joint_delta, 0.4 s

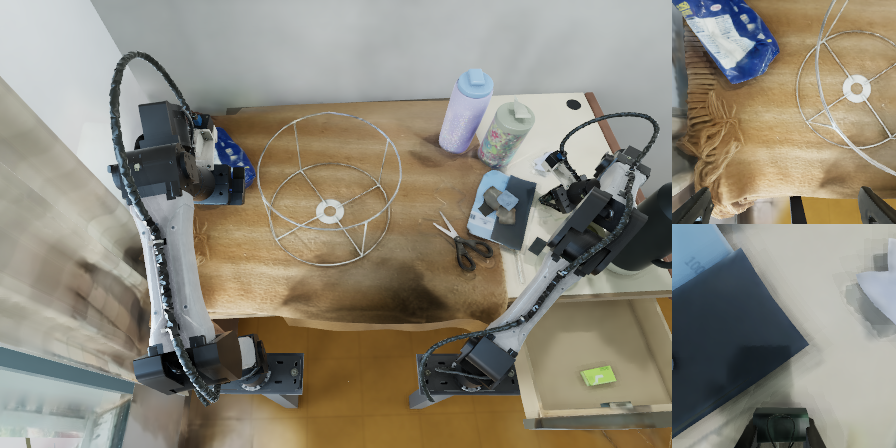R joints -41 143 120 -59 -28 -69, 438 -507 15, 40 27 -88, 51 -86 -3, 28. L joints 12 77 99 -83 7 12, 278 270 311, 49 -2 -87, -2 -100 0, 93. Camera -127 36 914, 48 2 -88, 1 -100 -2

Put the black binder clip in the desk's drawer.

R500504506509493495497
